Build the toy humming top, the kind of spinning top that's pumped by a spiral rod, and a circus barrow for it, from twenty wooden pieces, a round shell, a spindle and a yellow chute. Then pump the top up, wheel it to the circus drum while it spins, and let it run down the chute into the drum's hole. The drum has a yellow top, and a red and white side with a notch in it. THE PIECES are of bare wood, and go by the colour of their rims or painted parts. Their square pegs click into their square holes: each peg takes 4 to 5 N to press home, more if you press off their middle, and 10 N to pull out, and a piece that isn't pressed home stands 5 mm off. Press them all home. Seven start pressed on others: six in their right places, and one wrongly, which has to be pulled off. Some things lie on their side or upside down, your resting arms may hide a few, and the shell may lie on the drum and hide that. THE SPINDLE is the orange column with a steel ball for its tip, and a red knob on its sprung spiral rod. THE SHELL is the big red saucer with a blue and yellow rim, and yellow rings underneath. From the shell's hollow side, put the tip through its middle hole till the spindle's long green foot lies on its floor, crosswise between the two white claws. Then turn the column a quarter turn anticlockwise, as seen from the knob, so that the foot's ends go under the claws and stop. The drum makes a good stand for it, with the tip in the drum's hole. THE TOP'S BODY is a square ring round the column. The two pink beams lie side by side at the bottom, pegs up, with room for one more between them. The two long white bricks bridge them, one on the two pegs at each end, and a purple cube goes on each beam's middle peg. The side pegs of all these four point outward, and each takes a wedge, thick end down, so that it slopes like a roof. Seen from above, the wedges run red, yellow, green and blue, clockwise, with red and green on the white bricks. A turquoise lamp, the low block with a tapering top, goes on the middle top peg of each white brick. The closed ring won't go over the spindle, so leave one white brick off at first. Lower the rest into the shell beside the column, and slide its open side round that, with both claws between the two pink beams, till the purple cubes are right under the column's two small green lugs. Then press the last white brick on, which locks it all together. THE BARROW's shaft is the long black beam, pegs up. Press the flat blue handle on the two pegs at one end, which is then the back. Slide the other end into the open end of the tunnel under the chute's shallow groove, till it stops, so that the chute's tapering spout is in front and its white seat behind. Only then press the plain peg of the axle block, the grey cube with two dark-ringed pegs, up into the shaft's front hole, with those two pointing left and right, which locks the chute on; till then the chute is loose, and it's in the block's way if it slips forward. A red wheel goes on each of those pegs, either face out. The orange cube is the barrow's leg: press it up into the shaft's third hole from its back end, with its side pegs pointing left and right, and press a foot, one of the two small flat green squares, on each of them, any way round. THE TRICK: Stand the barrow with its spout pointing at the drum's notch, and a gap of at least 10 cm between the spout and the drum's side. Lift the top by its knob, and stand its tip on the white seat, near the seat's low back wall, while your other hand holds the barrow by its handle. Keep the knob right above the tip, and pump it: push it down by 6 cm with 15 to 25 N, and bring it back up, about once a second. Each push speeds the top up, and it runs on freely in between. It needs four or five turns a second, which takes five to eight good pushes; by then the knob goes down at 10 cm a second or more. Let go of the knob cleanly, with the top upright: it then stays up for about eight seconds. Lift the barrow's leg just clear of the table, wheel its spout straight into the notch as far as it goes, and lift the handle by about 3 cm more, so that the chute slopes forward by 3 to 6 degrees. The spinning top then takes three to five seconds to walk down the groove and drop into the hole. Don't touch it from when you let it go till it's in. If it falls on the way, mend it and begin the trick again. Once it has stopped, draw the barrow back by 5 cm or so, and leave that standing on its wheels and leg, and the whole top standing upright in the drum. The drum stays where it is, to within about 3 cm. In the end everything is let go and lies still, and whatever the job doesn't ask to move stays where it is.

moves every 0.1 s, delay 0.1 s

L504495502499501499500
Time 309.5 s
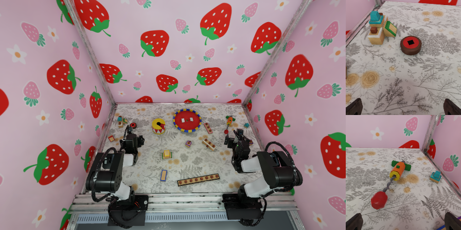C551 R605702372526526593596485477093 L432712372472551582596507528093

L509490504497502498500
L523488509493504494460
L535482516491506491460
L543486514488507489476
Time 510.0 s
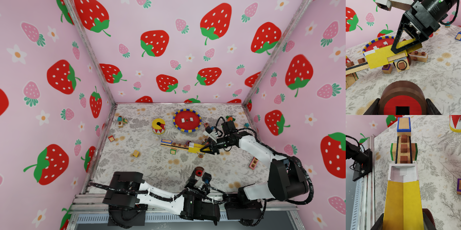C551 R540687339412547497521547586038 L536683307531526592591519464051

L506506526504498495490
L506507526504499497490
L508500515503500496490
L510498512502501495490
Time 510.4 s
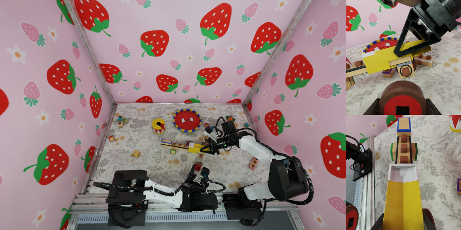C551 R540687339412547497521547586038 L536688315528522593593520468051

L509498511501501496490
L506502513501501497490
L504502511
L504502508
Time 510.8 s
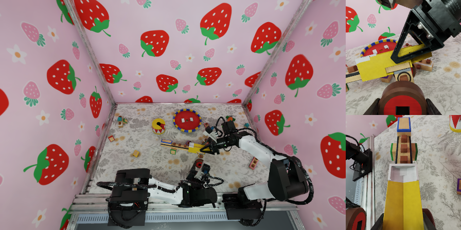C551 R540687339412547497521547586038 L538689319529521593593518467051

L505500507
L504500508
L504501508
L503502508
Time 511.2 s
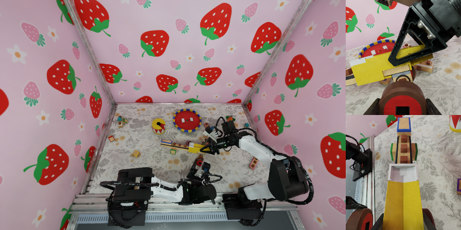C551 R540687339412547497521547586038 L539689321529521593593518467051

L502501505
L501499503
L501498501
L501497500
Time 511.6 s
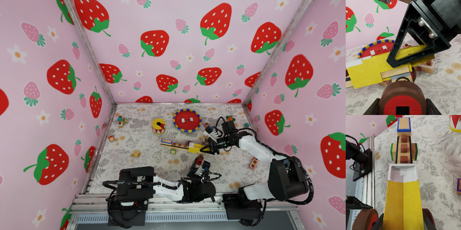C551 R540687339412547497521547586038 L539690323530521593592518466051

L500498500
L500498500
hold
hold
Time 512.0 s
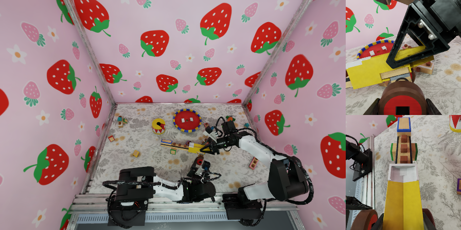C551 R540687339412547497521547586038 L540690323530521593593517466051

hold
hold
hold
L500499503
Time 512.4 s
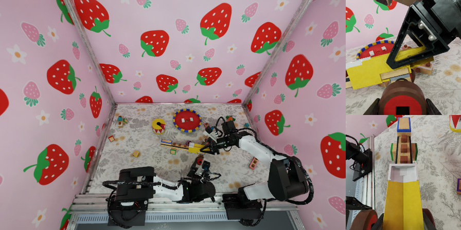C551 R540687339412547497521547586038 L540690323530520593593516466051

L500499506
L501500508
L502502508
L503504507
L503505506
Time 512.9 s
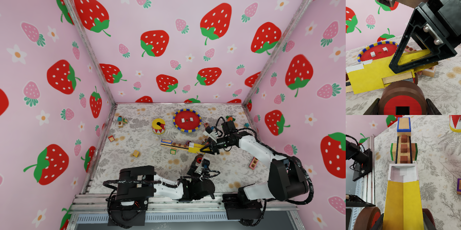C551 R540687339412547497521547586038 L539690325529520594593516467051

L503504505
L503504505
L504503504
L503502503
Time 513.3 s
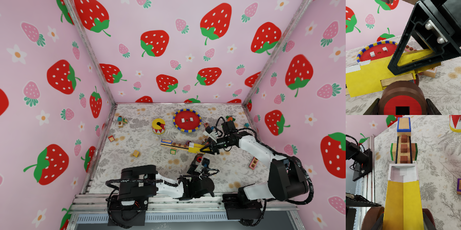C551 R540687339412547497522547586038 L540691327529520593593517467051

L502502502
L502501501
L502501501
L501501501
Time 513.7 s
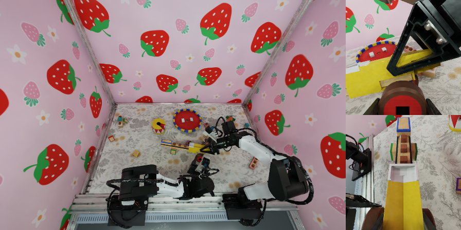C551 R540687340412547497522546586038 L540691327530520593593517467051

L501501501
L501501501
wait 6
L501502500
L502502500
L502502500
R500499498
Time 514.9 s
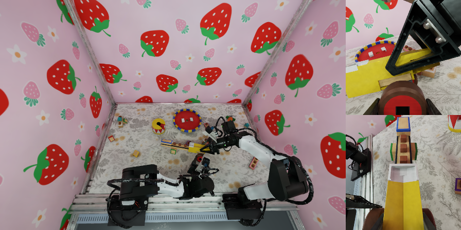C551 R540687340412547498522546586038 L541692327530520593593516466051

R500499498
R500499498
R500499498
R500499498
R500499498
R499499498
R499499498
R499499498
R499499498
R499499498
R499499498
R499499498 L500501502
R499499498 L500501503
R499499498 L500501503
R499499498 L499501503
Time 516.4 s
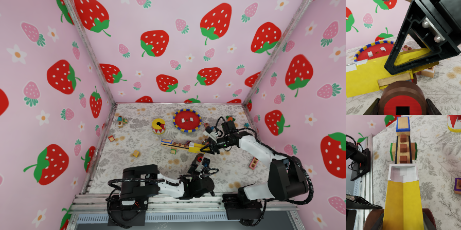C551 R540687340412547498522546586038 L541692327530520593593516466051

R499499498 L499501503
R499499498 L499501503
R499499498 L499501503
L499501502
L499501502
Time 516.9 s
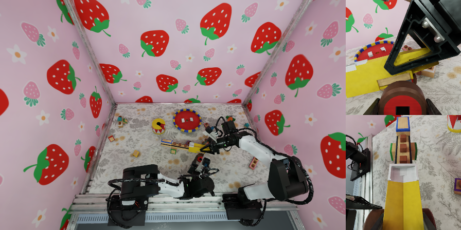C551 R540687340412547498522545586038 L541692328530520593593517466051

R499499499
R500499499
R500499498
R500499498 L499502501
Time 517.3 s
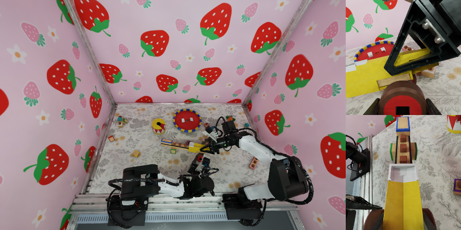C551 R540687340412547498522545586038 L541692328530520593593516466051

R500499498
R500499498 L499502501
R500499498 L499502501
L499502501
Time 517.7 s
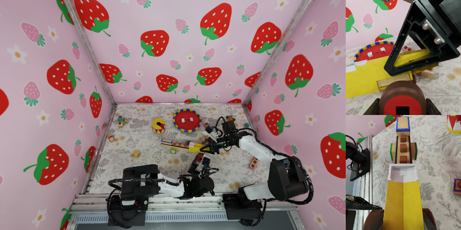C551 R540687340412547498522545586038 L541691328531520593593516466051

L499502501
L499502501
L499502501
L499502501
L498503501
L496504501
L496504501
L496504501
L496504501
L496504501
L496504501
L496504501
L496504501
L496504501
L496504501
L496504501
L496504501
L496504501
L496504501
L497501499
L498498497
L498499497
L498499498
L498500499
L498500501
L499501502
L499501502
L499501502
L499501502
L499501502
L499501502
L499501502
L499501502
L499501502
L499501502
L499501502
L499501502
L499501502
L499501502
L499501502
L498500499
L498499497
L498499497
L498499497
L498500499
L499501501
L499501501
L499501502
L499501502
L499501502
L499501502
L499501502
L499501502
L499501502
L499501502
L499501502
L499501502
L499501502
L499501502
L499501502
L499501502
L499499498
L498497495500500502490
L498496492500500503490
L498495491500500504490
L496496491500500503490
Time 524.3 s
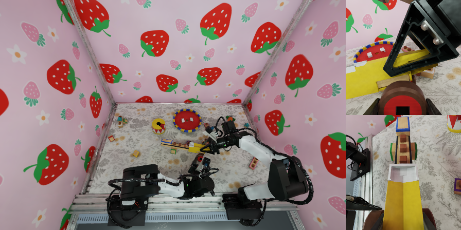C551 R540688340412548497522546586038 L541692327531520593592517466051

R499498501 L493496491
R499498501 L493496492
R499498502 L493495493
R499498502 L494497496
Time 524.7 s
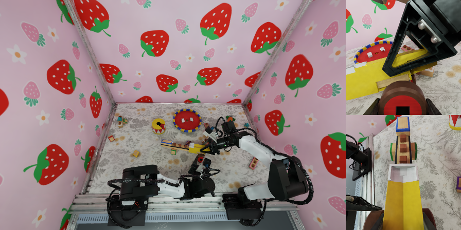C551 R540688339412547497522547585038 L541691327531521593592518465051

R499498502 L495498498
R499498503 L495498498
R499499502 L495498498
R500499502 L495498498
R500499502 L495498498
R499499502 L495498498
L495499498
L495499498
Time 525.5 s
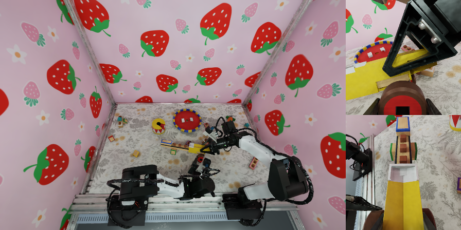C551 R540687339412547496521547586038 L541691326531521593592518465051

R501500502 L497500498
R502501502 L498501498
R502502502 L498502498
R502502502 L498501498
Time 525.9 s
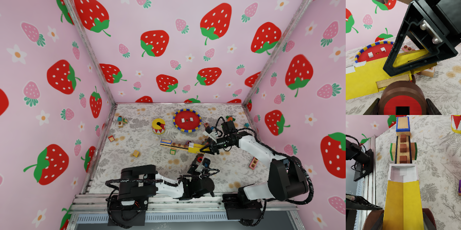C551 R540687339411546496520547586038 L541691326531521593592517465051

R502502502 L498501499
R502502502
R502502502 L501498500
R502502502 L501497500
